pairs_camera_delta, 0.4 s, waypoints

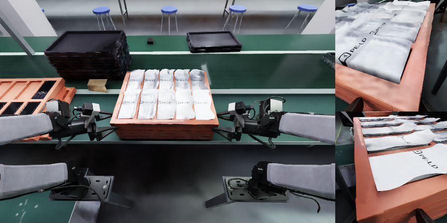R 194 43 545, -90 -10 43, 34 -77 54, 65. L -218 40 549, 89 -14 43, 38 77 -51, 64. Camera 561, -1 -61 -79

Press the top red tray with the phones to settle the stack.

R: position x=-5 y=+3 z=-17 rotation rx=+2.8 ry=-3.7 rz=+0.9 grip=-11 | L: position x=+5 y=+4 z=-17 rotation rx=+1.3 ry=+4.1 rz=-1.9 grip=-11
